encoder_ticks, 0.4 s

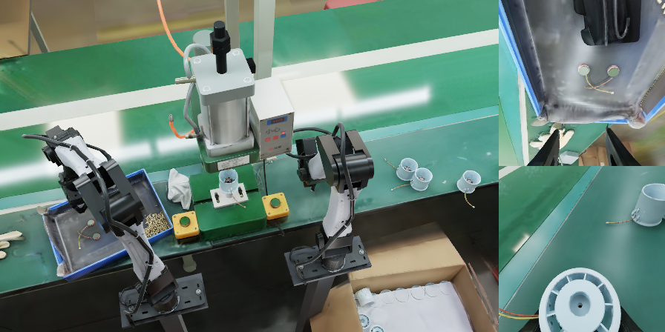R joints -2 97 26 16 52 53, 290 -372 39, 34 -80 -50, -93 -35 -8, 51. L joints 25 104 83 -68 -14 98, 292 413 122, -8 23 -97, -95 -31 0, 42. Camera -453 118 1215, 56 -14 -82, -25 -97 0
2028,3147,2343,2232,2638,2646,51,2336,3233,2998,1272,1894,3162,42

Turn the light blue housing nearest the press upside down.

2031,3203,2324,2312,2705,2595,10,2336,3233,2998,1272,1894,3162,42
